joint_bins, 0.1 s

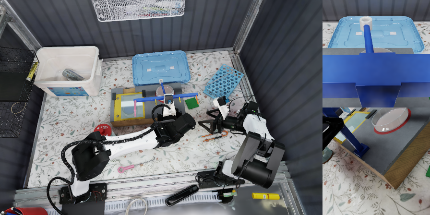R joints -30 79 38 -48 -68 -59, 250 -266 125, 47 80 -38, 65 -60 -46, 93. L joints -69 118 86 -15 -60 -43, 312 -100 160, 93 0 -36, 0 -100 0, 14. Camera -91 -49 923, 46 -3 -89, -10 -99 -2

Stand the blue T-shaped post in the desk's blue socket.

128 128 128 128 128 128 255 128 128 128 128 128 128 2
